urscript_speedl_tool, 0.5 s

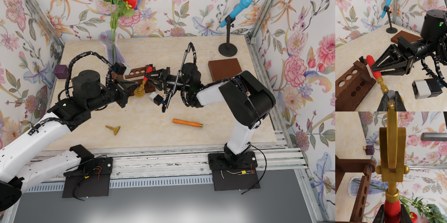R -90 628 500, -96 2 26, -2 -100 1, 18. L -129 569 418, 69 36 63, 68 -1 -73, 10. Camera 829, -1 88 47, 100 1 0

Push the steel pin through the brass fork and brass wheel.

speedl(in_tool([0.000, 0.000, 0.000, 0.00, 0.00, 0.00]), a=5) # right
rq_move(255) # right
speedl(in_tool([-0.002, -0.002, 0.000, 0.00, -0.01, 0.00]), a=5) # left
rq_move(232) # left
